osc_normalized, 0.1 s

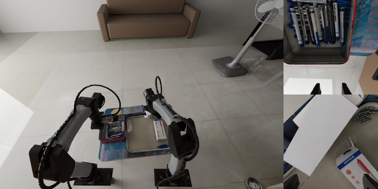R 371 -140 117, 27 -16 -95, -56 -83 -2, 86. L 242 203 162, -1 0 -100, -99 -17 1, 30. Camera -53 -47 824, 64 0 -76, 1 -100 1

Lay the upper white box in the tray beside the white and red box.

[0.054, 0.018, 0.000, -0.005, -0.004, -0.115, -0.84, 0.000, 0.000, 0.000, 0.000, 0.000, 0.000, 0.35]
